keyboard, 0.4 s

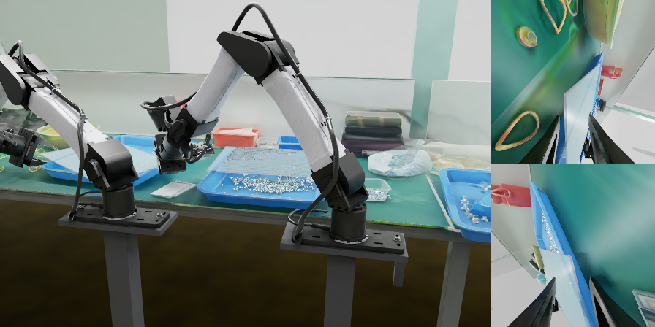R -215 377 1184, -32 57 75, 22 82 -53, 45. L -550 377 1261, 59 46 66, 31 -89 34, 39. Camera 418, 0 30 95, 100 0 0

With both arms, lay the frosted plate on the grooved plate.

R> a5 f1 w11 x1 L> x10
